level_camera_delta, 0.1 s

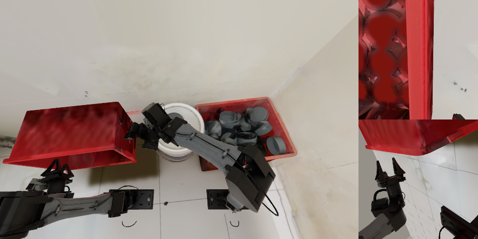R -187 564 173, -80 59 -14, 60 78 -18, 92. L -569 678 98, -34 19 92, -2 -98 19, 61. Camera 728, 0 90 44, 100 0 0

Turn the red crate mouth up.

R500500500500500500500 L513499503503505498499
